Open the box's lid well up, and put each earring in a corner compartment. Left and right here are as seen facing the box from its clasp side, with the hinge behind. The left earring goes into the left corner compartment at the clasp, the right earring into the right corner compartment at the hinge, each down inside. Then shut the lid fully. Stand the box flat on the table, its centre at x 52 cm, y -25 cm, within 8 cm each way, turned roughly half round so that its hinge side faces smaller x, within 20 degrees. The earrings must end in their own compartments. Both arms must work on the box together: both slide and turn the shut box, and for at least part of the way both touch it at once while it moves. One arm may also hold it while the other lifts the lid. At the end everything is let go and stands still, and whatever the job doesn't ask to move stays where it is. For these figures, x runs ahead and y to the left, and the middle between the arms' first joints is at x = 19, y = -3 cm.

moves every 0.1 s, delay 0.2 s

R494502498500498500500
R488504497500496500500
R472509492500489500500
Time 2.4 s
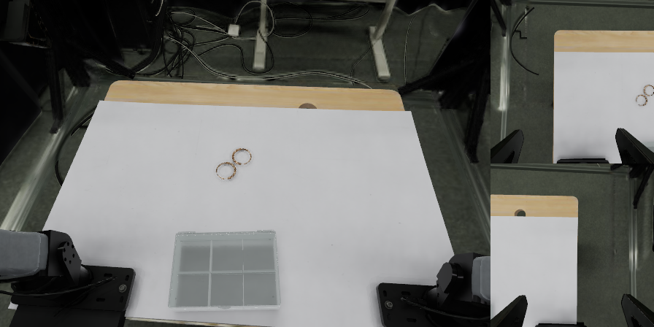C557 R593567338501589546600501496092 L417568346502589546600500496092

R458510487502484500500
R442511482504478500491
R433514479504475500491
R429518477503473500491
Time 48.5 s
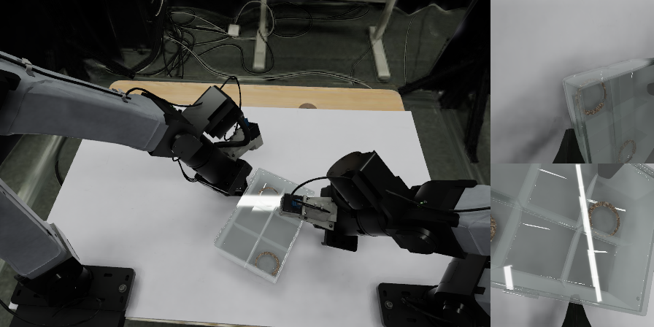C557 R529639309455584530519476595000 L499640322552585496571454447000

R496487520491489513500 L509495491492486494500
R495486522491490513500 L510495492493486495500
R494486524491491513500 L511495493495485497500
R493485524490491512500 L511496496496485498500
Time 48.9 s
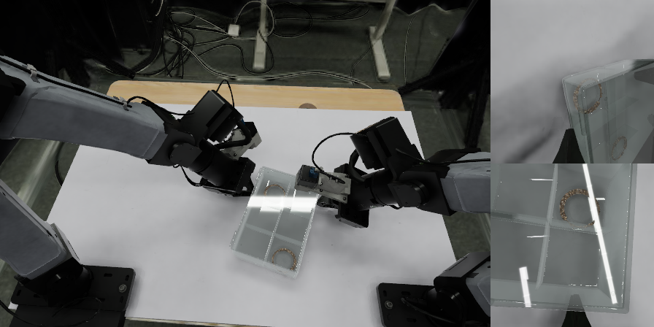C557 R536641318452586520522490597000 L503640322558581499575446461000

R492484524490492511500 L512497498497484499500
R491484526491493511500 L513498500497484500500
R491485526492495511500 L515499501498483500500
R491486525492496510500 L517499505498482501500
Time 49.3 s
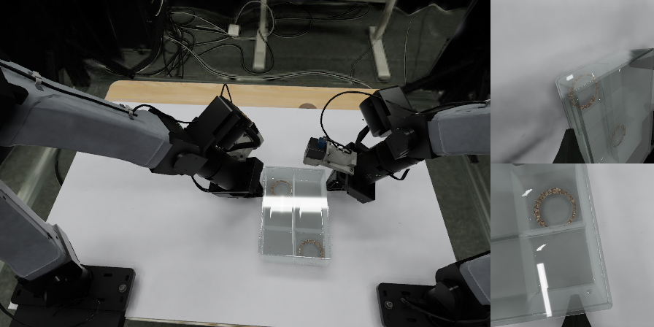C557 R540640327452588506524506597000 L507639321559580504578444474000

R492488524491497508500 L519498508499481501500
R493489524491498507500 L521497511500481501500
R492491523491499506500 L522497512501480501500
R493492522491500505500 L522496514501480501500
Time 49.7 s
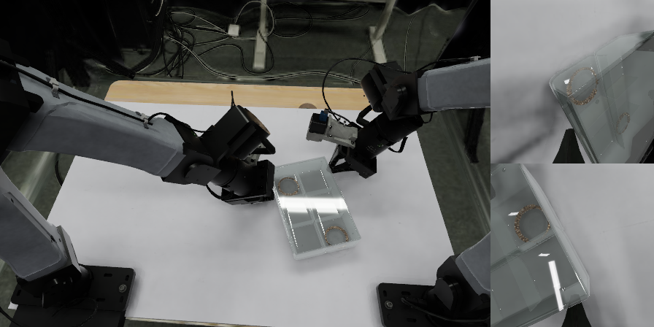C557 R543639337452588496526519595000 L513640320557582510582444487000

R494493521491501503500 L522496516501479501500
R494494520491501502500 L522496517502479501500
R494495519491502501500 L522496518502479501500
R495497518491503500500 L522496519502478501500
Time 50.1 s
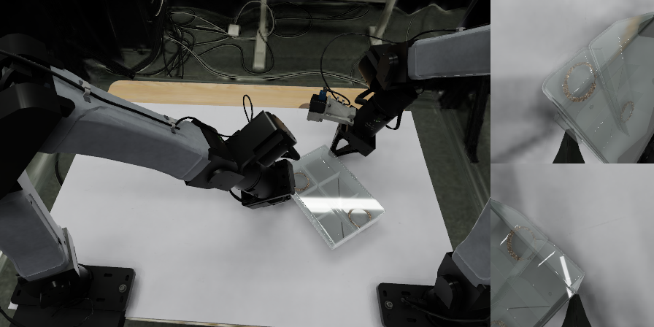C557 R545638346455588488530528591000 L521640321554582516583445501000

R496498516491504499500 L522497520502478501500
R496498515491505498500 L522497521503478501500
R497498514491506497500 L522497522503478501500
R497499514491506496500 L522497522503478502500
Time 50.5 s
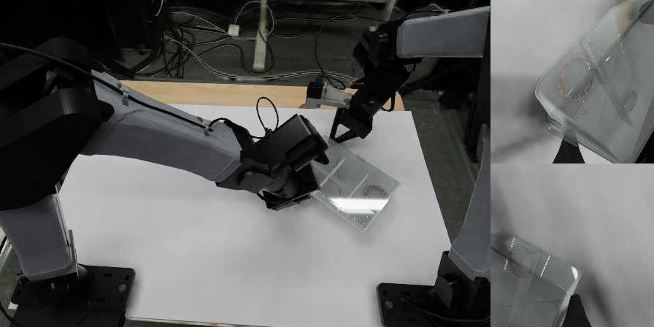C557 R545637353459589481535535587000 L531640322551583523582446516000

R497500514492506496500 L522498523503478502500
R497501513492506496500 L522497524503478501500
R497500512494505496500 L522498524503480501500
R497501510495505497500 L521498525503482501500
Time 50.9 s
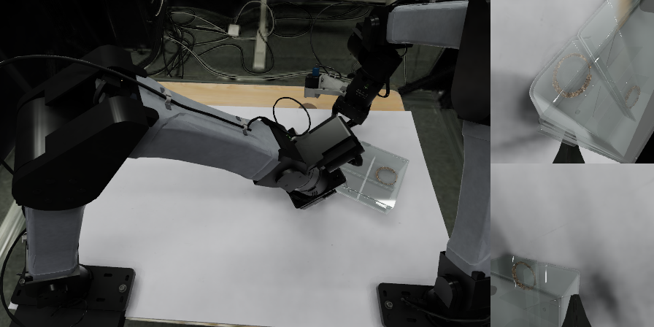C557 R547637360465591475543539582000 L541640325545584529579447530000

R497500508496503499500 L520499526504487501500
R496501506496502501500 L517499526505490502500
R496501503497501503500 L511500523505493502500
R496501501497501504500 L506501521505494503500
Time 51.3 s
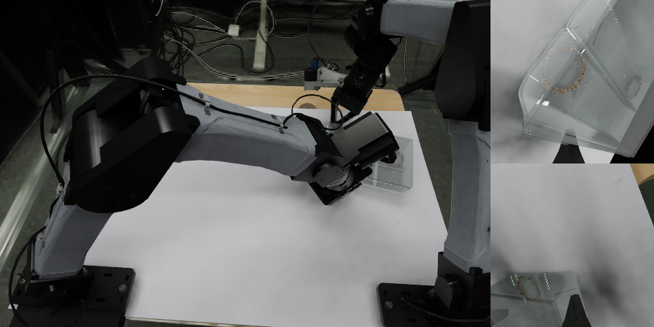C557 R548637365470592474549538579000 L551639329542585533575447540000

R495501498497500504500 L499502519505495503500
R494502496497500504500 L494502517505495503500
R493502495497500504500 L491503516505495503500
R493502495497500504500 L491503516505495504500
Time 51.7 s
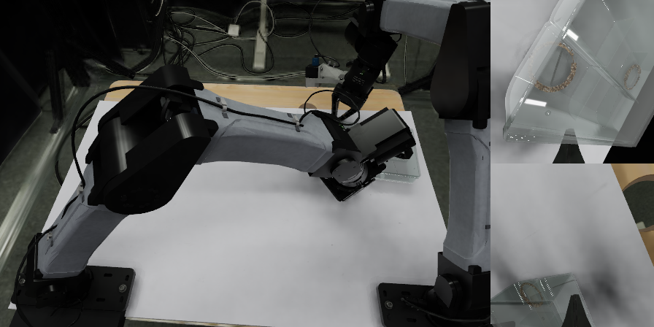C557 R549637367470592474550538578000 L556639330542584534574447541000

R493502495497500504500 L491503515505495504500
R493501495498500503500 L491503516505495503500
R493501495498499503500 L491502515505495503500
R495501495498500503500 L491502514504495503500
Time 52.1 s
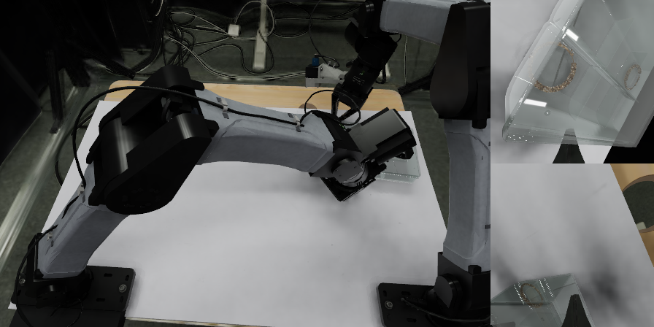C557 R549637367470592474550539578000 L556639330542584534574447541000

R496501496 L491502514504496503500
R497501496 L492502514503496502500
R498502495 L492502513503496502500
R499502495 L492502513503496502500
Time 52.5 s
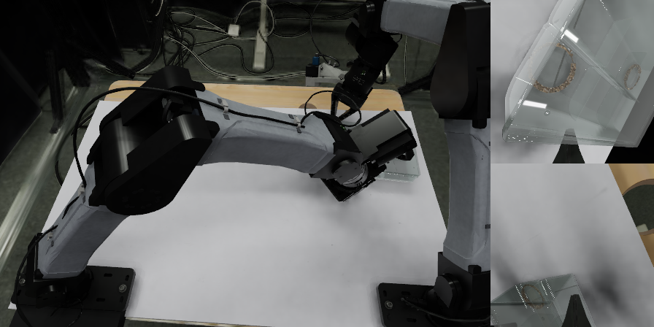C557 R548637367467591474549540577000 L556639331541584535574447540000

R499502495 L492502512503496502500
R500502495 L493502512502497502500
R500502495 L493502512502497502500
R499501501 L493501506502497502500
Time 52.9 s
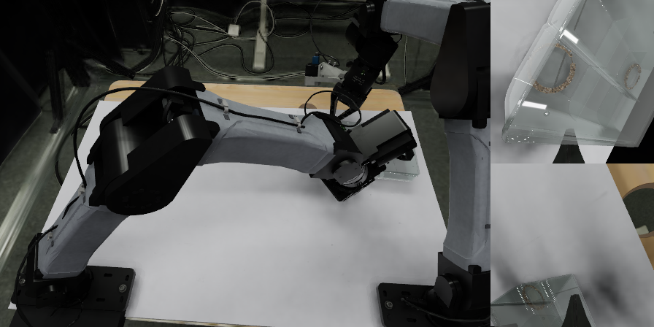C557 R548637367466591474549540577000 L556639331541584536574447540000

R498500507 L493500500502497502500
R503491513502502499514 L486493493502497502514
R509480519508504498508 L479486485502497501507
R525460515516511498516 L461470482501499501512
R538441511523517497510 L453448482500500498508
